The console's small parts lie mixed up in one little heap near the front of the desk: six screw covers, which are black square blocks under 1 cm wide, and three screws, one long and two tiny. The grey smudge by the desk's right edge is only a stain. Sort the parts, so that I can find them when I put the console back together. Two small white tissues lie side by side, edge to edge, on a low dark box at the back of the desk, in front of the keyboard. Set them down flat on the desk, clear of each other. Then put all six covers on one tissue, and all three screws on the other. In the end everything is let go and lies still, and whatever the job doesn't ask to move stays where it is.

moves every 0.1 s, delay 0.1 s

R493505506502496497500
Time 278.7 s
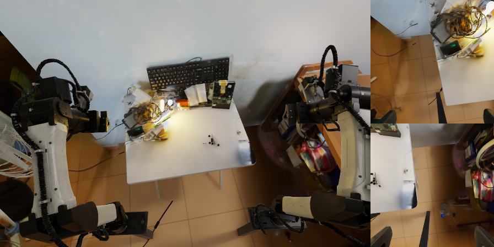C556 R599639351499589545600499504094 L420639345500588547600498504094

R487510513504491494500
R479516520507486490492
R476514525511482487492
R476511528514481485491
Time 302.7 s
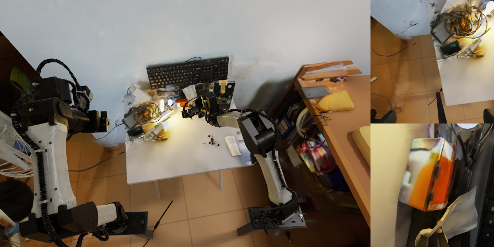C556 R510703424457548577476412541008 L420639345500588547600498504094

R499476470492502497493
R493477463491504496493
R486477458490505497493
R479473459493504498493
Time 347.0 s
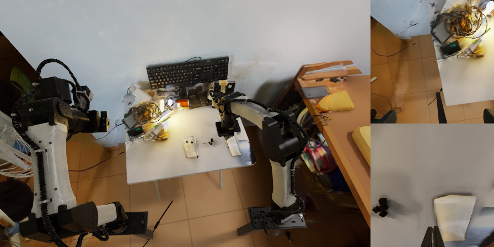C556 R549703366504599491599497511002 L420639345500588547600498504094

R509485503510495504500
R505493503509495504500
R504493502509496503500
R501492506509497503500
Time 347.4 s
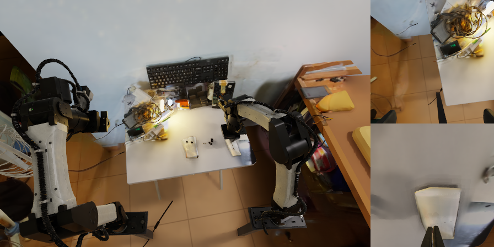C556 R554705363504599490599498512002 L420639345500588547600498504094

R498490510510497504500
R498488510510497504500
R498489508509497503500
R498489508509498503500
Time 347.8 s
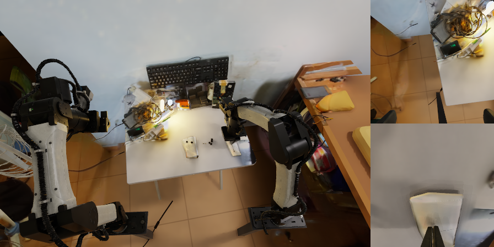C556 R555708363503600491599498513002 L420639345500588547600498504094

R498489508509498503500
R498490507508498503500
R498491507508498503500
R498491507508498503500
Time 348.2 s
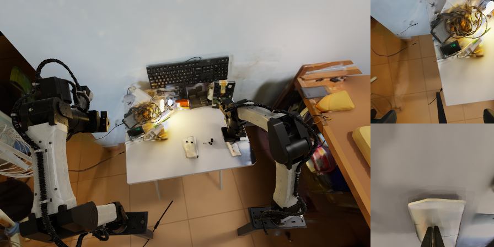C556 R555709363503600492599498513002 L420639345500588547600498504094

R498491507508498503500
R498491507507498503500
R498490507507498502500
R498490506507498502500
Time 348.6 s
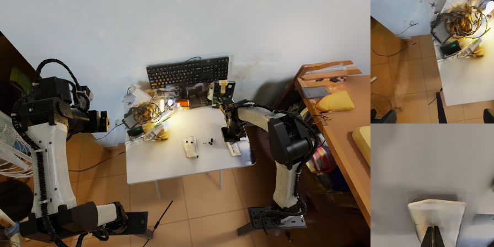C556 R555710363503600493599498513002 L420639345500588547600498504094

R498490506507498502500
R499490507507498502500
R498491506506498502500
R498491506505498502500
R499492505504498501500
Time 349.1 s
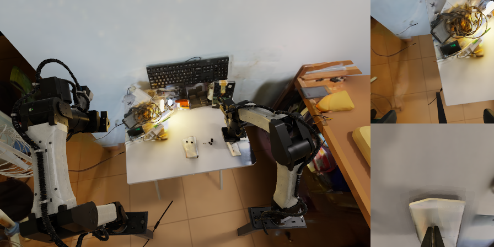C556 R554709364501600496599499514002 L420639345500588547600498504094

R500493502
R501495500
R501498499
R501500498
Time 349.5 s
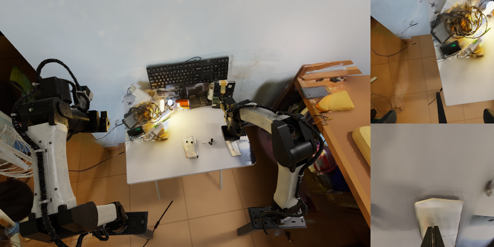C556 R554707365500600500599500515002 L420639345500588547600498504094

R501500498
R501500498
R501500498
R501500498
R501500498
R501500498
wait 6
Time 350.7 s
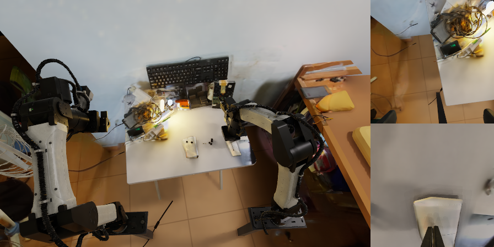C556 R554707365500600499599500515002 L420639345500588547600498504094

hold
hold
R500500500500500500513
R500500501500501500513
R500500501500501500509
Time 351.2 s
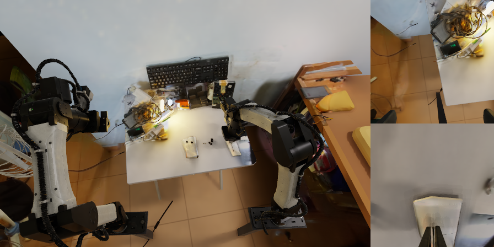C556 R554707365500600499599500515009 L420639345500588547600498504094

hold
hold
hold
R498487501
R497475502
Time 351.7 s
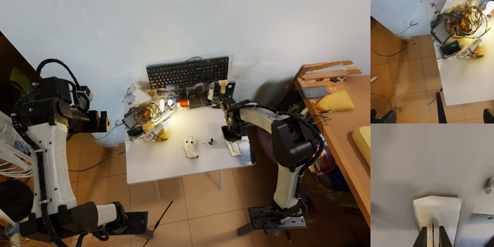C556 R554707365500600499599500515014 L420639345500588547600498504094

R483470507501500501505
R470471510501500501505
R473481507
R466495503497499499506
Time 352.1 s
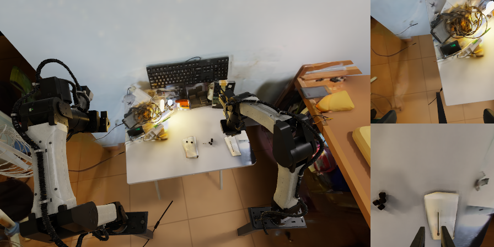C556 R550697369499600503599501515018 L420639345500588547600498504094

R465510502494500498506
R461516505494500498500
R463519505495501498500
R469519503496501498500
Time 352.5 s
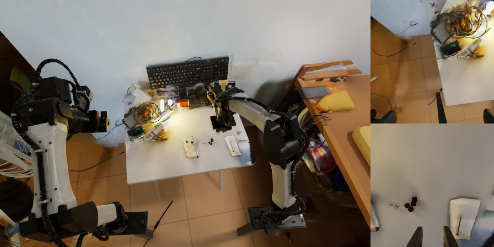C556 R540695371499600503599501517024 L420639345500588547600498504094

R479518501496502498500
R488522499496502498500
R493524498497501499500
R495525498497501499500
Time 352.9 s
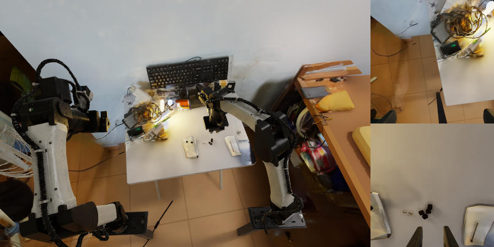C556 R533698372499600501599501517024 L420639345500588547600498504094

R495524498
R494526499
R494528500
R494528500
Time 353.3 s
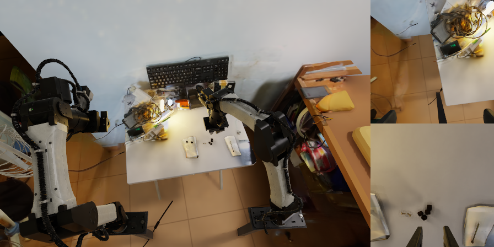C556 R533699372500600500599500516024 L420639345500588547600498504094

R494528500
R494528500
R494527500
R494525500
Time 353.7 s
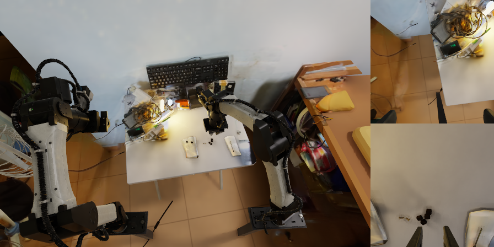C556 R533702372500600500599500516024 L420639345500588547600498504094

R494523500
R494521500
R494521500
R494520499
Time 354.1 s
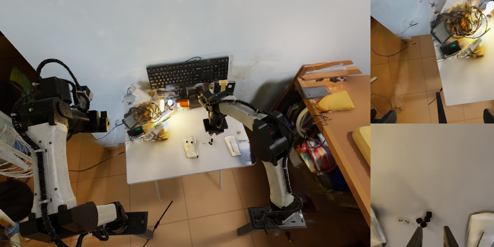C556 R533703372500600500599500516024 L420639345500588547600498504094

R494520499
R495517498
R496510499
R497503500
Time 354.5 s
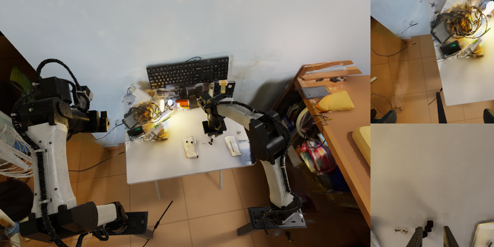C556 R533707372501600498599499516024 L420639345500588547600498504094

R498499501
hold
hold
hold
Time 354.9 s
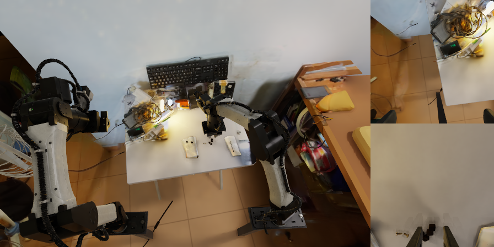C556 R532708372501600499599500516024 L420639345500588547600498504094

R499502499
R499505499
R499508499
R499510499
R499510499
R499508500
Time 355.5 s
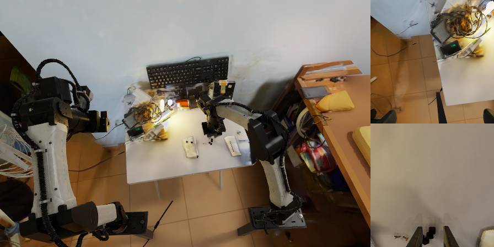C556 R532709372501600499599500516024 L420639345500588547600498504094

R499505500
R499503500
R499502499
R500502499
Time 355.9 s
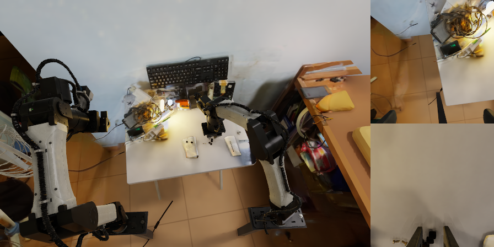C556 R532711372500600499599500516024 L420639345500588547600498504094

R500502499
R500502499
R500502499
R500502499
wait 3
R500501500500500500495
R500500500500500500495
R500500500500500500495
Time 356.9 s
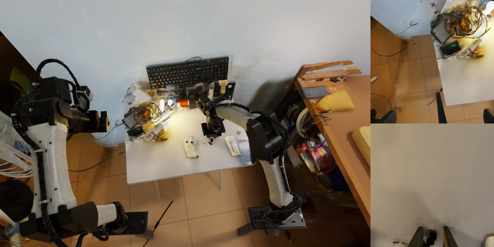C556 R532711372500600499599500516022 L420639345500588547600498504094

R501500500500500500495
R501500500500500500495
R501500500500500500495
R501500499500500499495
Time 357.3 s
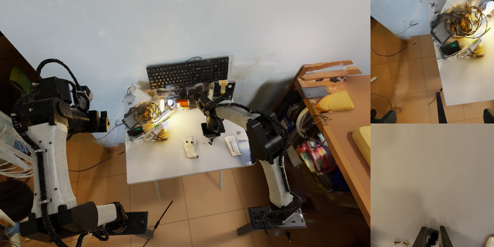C556 R531711372500600499599500516014 L420639345500588547600498504094

R501500500500500499495
R501500499500500499495
R501500499500500499495
R501500500500500499495
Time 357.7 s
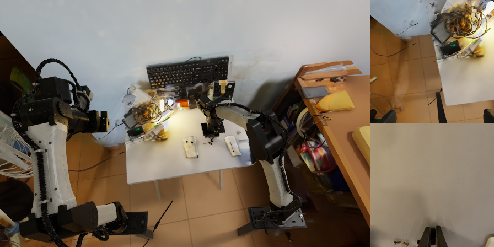C556 R531711372500600499599500516006 L420639345500588547600498504094

R501500500500500499495
R501500500500500500495
R501488499500500500508
R500474499
R493464498500502500500
R486454497501504500500
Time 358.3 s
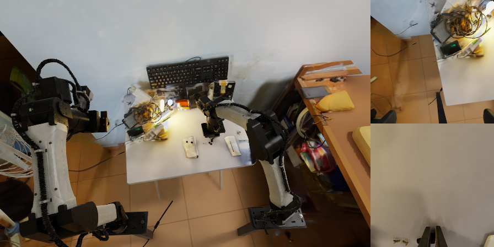C556 R532710371500600498599500516006 L420639345500588547600498504094

R473460494501508501500
R465472488500513500500
R461483485499516499500
R474492488498514499500
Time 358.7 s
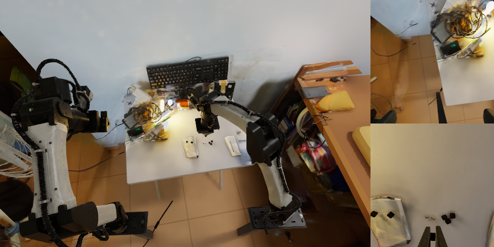C556 R523700371498600501599502511006 L420639345500588547600498504094

R475494488498516499500
R473491490498518499500
R465488492500519500500
R471489492500515500500
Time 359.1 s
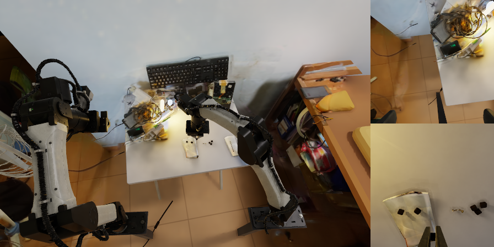C556 R511700367499600501600501496006 L420639345500588547600498504094

R478496488499513499500
R484500491499513499500
R490500496499511499500
R495503498500507499500
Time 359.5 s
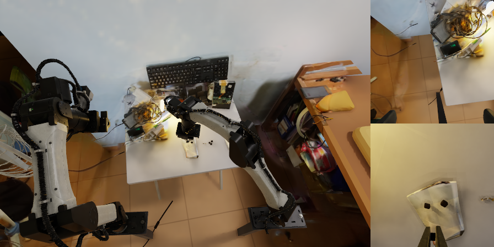C556 R502701363499600501599501484006 L420639345500588547600498504094

R499504499500504500500
R501504500
R500506501
R497503504
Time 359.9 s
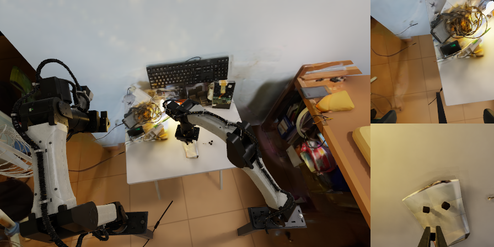C556 R502705362501600498598499480006 L420639345500588547600498504094

R496501505503501502500
R496501505503500502500
R497503504
R497503504
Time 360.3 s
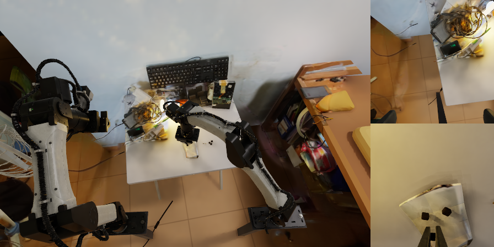C556 R502707362501600498598499479006 L420639345500588547600498504094

R497499504
R496495505503500502500
R497494505502500502500
R497494504
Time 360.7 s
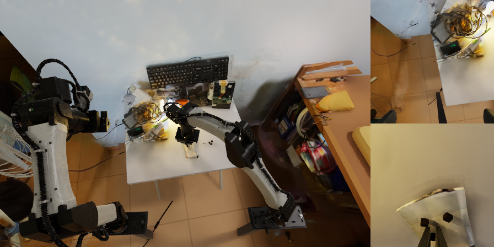C556 R502709362501600499598499479006 L420639345500588547600498504094

R497494504
R497494504
R497494504
R497494504
R498495503
R499496502
R500498501
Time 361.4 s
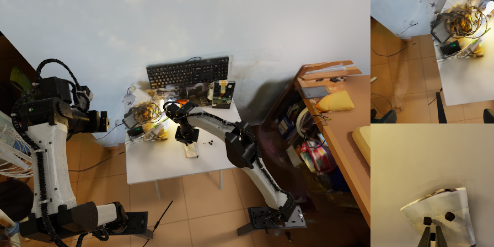C556 R502708362500600499598500479006 L420639345500588547600498504094

R500498501
R500498501
R500498501
R500498501
R500498501
R500498501
R500498501
R500498501
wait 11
R500499500500500500514
R500499500500500500510
R500500499500500500505
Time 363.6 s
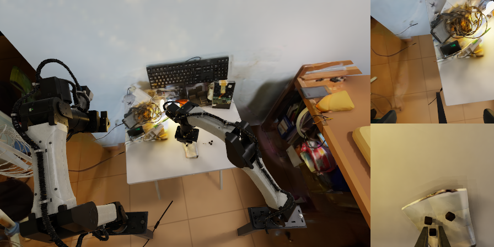C556 R501708363499600500598501479015 L420639345500588547600498504094

R501500499
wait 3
R502488499
R504476500
R517471501500505500500
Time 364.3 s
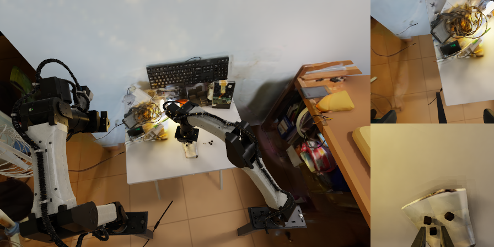C556 R501707363499600500598501479017 L420639345500588547600498504094

R530471501499509499500
R545481500498514498507
R552490502497518497507
R549499502497518497500
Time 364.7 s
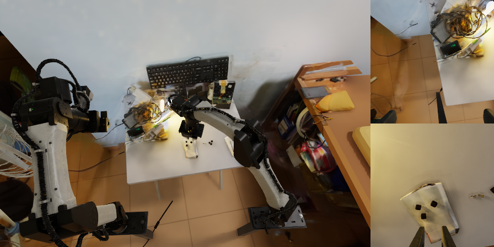C556 R506699364497600502597503475020 L420639345500588547600498504094

R543502506499518499505
R540503507500517500505
R537501507501516500500
R530503508501514501500
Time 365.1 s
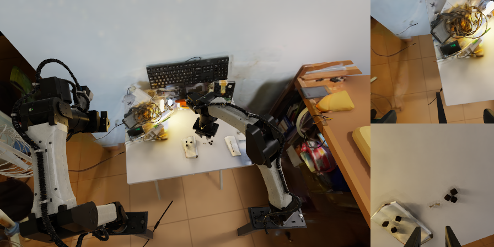C556 R524699366501600498590498456028 L420639345500588547600498504094

R523507506502512501500
R513508503501508500500
R506512502501505500500
R501512502501503501500
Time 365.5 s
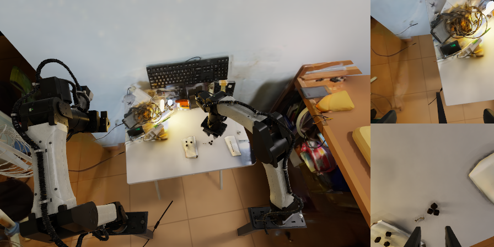C556 R531700367501600498585498447028 L420639345500588547600498504094

R501515501
R501512500
R501511501
R501513500
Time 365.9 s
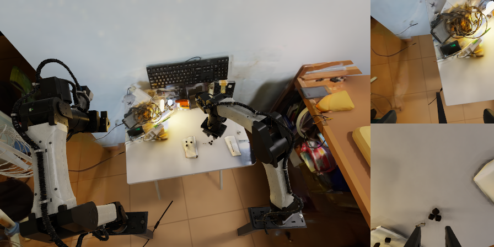C556 R531703368500600499584499446028 L420639345500588547600498504094

R502512499
R502513499
R502514499
R502514499
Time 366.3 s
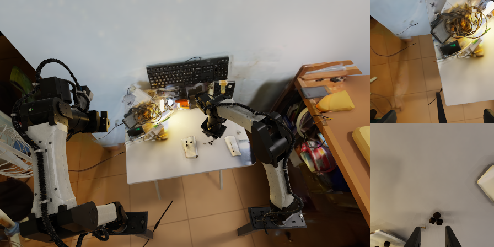C556 R531705368500600500584500446028 L420639345500588547600498504094

R502512499
R502511499
R503510498
R503510497
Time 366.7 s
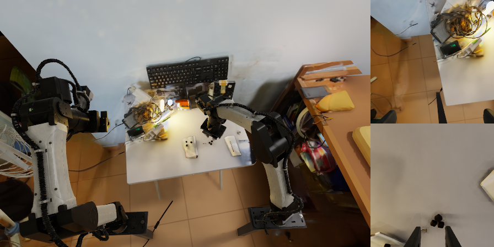C556 R531705369499600501584501446028 L420639345500588547600498504094

R503510497
R503510497
R503509498
R502507499
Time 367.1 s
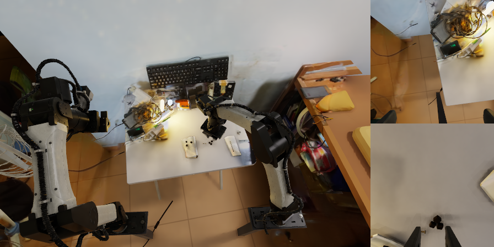C556 R531706368499600500584500445028 L420639345500588547600498504094

R501506499
R500506499
R500505498
R500505498
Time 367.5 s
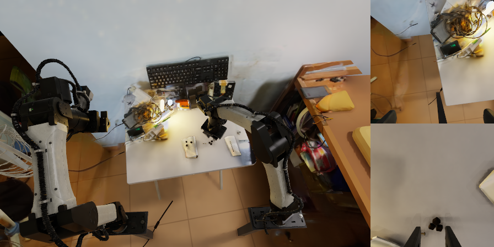C556 R532707368499600500583500444028 L420639345500588547600498504094

R500504498
R500502499
hold
hold
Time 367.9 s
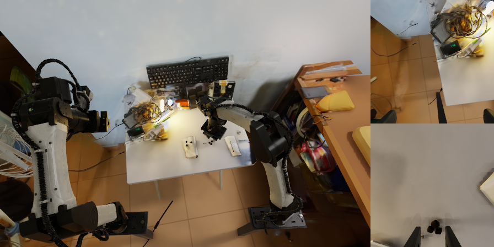C556 R532708368500600499583499444028 L420639345500588547600498504094

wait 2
R501502500
R503505499
R503505499
R502506500
R500506502
